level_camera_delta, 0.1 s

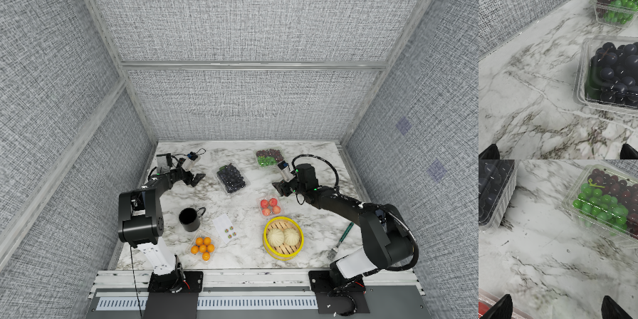R 190 773 504, -46 61 64, 78 -7 62, 70. L -199 768 564, 57 53 63, 69 10 -71, 91. Camera 889, 0 77 63, 100 0 0

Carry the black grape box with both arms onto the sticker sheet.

R458508499494478497499 L517513500492530504500
